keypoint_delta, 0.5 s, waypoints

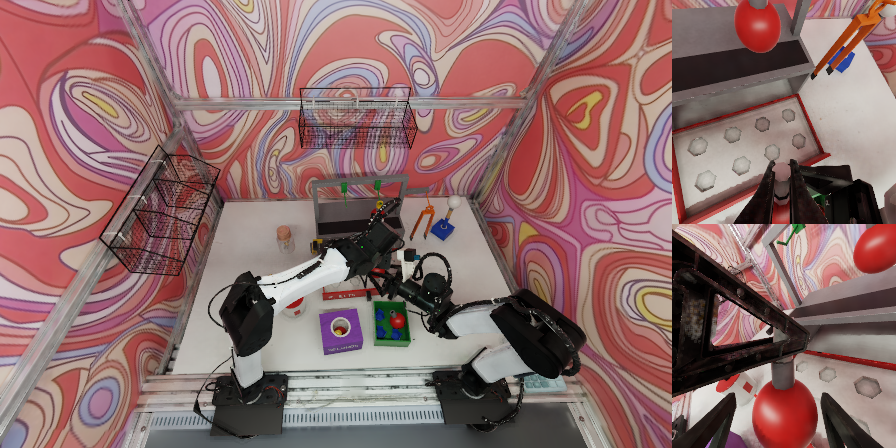R 121 736 429, -77 9 63, 58 51 63, 71. L 122 692 467, 32 72 61, 94 -18 -28, 13. Camera 891, 0 77 64, 100 1 0

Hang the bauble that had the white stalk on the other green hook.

R499503500500498502508503505 L501501500494502501503500499
